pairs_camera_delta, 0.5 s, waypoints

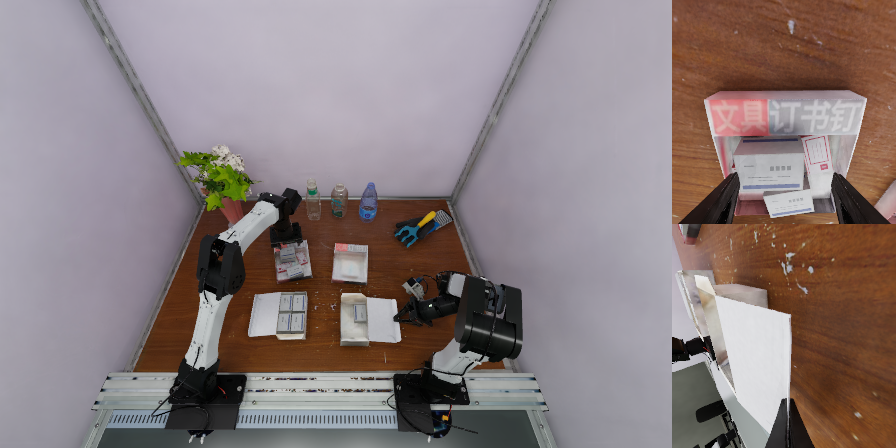R 195 298 841, -76 42 49, 65 50 58, 1. L -174 77 988, 2 56 83, 98 -18 10, 63. Camera 889, 0 -64 -77

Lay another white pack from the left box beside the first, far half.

R: grip=-1 | L: position x=-6 y=+4 z=-5 rotation rx=-1.4 ry=-0.9 rz=+0.6 grip=+1
